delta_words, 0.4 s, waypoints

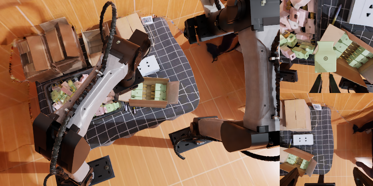R 180 499 362, -15 88 45, 95 0 32, 93. L -48 657 231, -4 100 -3, 89 5 45, 15. Camera 808, 0 95 31, 100 0 0

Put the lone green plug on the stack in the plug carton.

L right 29 down 11 away 4 cw 22 tipright 2 close 6
